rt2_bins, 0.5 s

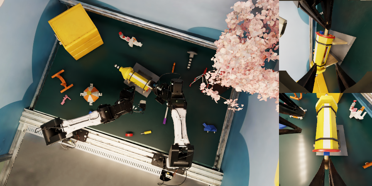R 377 -90 128, 18 68 -71, 97 -26 0, 10. L 331 19 152, 80 -24 -55, -58 -9 -81, 50. Camera 173 -67 1404, 12 4 -99, 30 -95 0

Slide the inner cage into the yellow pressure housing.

0 130 134 128 129 127 127 255 128 128 128 128 128 128 115
